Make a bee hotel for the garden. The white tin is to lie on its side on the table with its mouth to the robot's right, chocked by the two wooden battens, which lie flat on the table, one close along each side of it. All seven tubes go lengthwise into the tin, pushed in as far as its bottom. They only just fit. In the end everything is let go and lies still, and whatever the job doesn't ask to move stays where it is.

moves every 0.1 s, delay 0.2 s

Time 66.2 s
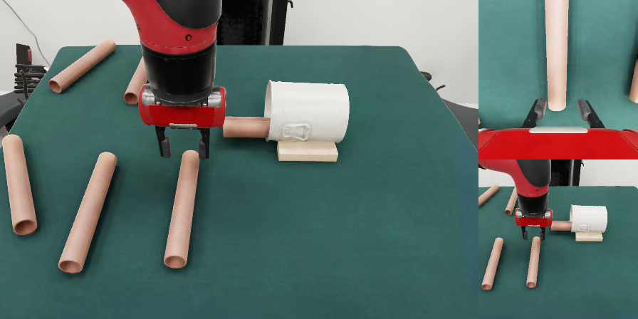C543 R488594349500600500600500499041e503441394

R502511499
R502507499500500500473
R502503499500500500473
R502501499499500500485
R502500499499500500489
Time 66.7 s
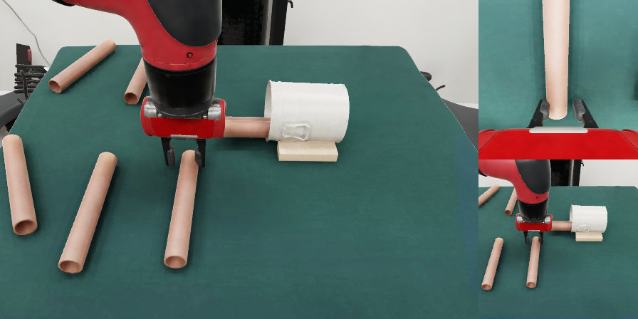C543 R487598349500600500600500498026e503444393

R502500499500500500489
R502500499500500500489
R502488499
R501476500
R494460509499495500490
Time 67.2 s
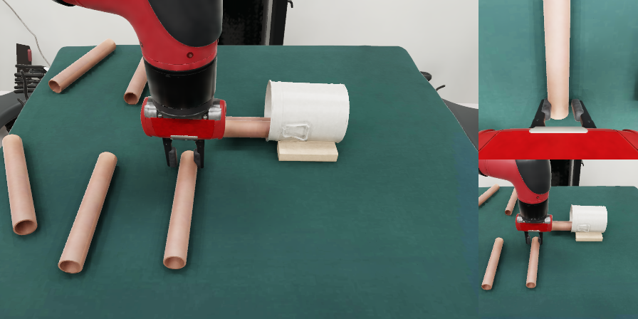C543 R488597350500600500600500498026e502441395

R487450519499490501490
R479450530499486501490
R476453534498483501490
R483472523499491501490
R491487506
